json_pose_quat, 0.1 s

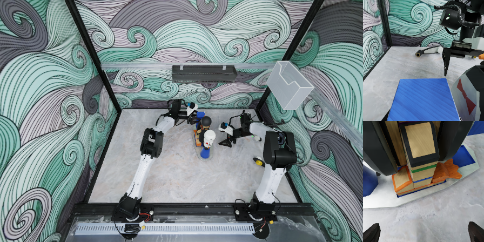R 418 -200 68, 22 71 -67, 96 -27 3, 98. L 534 -65 134, 1 -99 -14, -100 -1 3, 52. Camera -138 68 869, 66 -1 -75, 0 -100 0
{"right": {"position": [0.418, -0.200, 0.068], "rotation": [0.236, -0.724, -0.557, -0.331], "gripper": 0.098}, "left": {"position": [0.534, -0.065, 0.134], "rotation": [0.470, 0.544, -0.523, 0.457], "gripper": 0.052}}

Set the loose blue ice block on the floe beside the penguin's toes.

{"right": {"position": [0.415, -0.198, 0.069], "rotation": [0.255, -0.724, -0.548, -0.332]}, "left": {"position": [0.546, -0.072, 0.121], "rotation": [0.451, 0.554, -0.519, 0.471], "gripper": 0.011}}
